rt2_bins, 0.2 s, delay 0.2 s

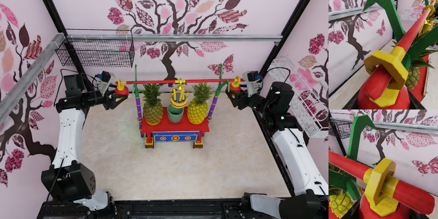R 397 -237 384, 84 49 -21, 51 -86 3, 56. L 396 240 369, 54 -80 -27, -84 -54 -5, 56. Camera -118 65 880, 63 -1 -77, -1 -100 0

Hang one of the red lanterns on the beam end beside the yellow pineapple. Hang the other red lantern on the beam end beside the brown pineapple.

0 128 128 128 128 128 128 117 128 129 128 128 128 129 116
